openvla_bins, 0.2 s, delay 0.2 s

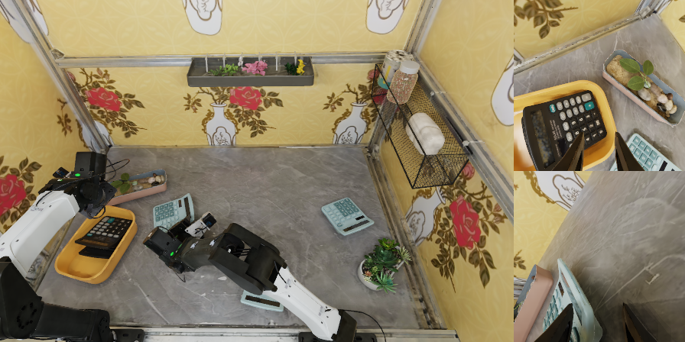R -218 175 961, 5 -40 91, 61 73 29, 47. L -472 86 841, -40 18 90, 53 -75 39, 30. Camera 859, -3 -67 -75

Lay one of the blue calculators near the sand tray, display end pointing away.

128 128 127 127 129 128 40 128 128 128 128 128 128 84
